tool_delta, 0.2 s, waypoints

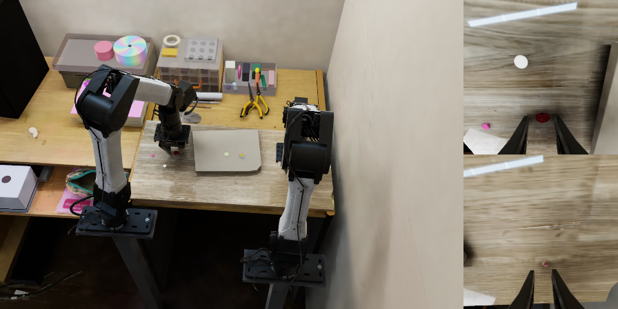R 181 1028 721, 0 100 0, 100 0 -8, 23. L -173 1042 804, -1 100 -2, 100 1 -7, 33. Camera 1056, 0 80 60, 100 0 0

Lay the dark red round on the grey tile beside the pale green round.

R500500500500499500501 L504502503500502500499
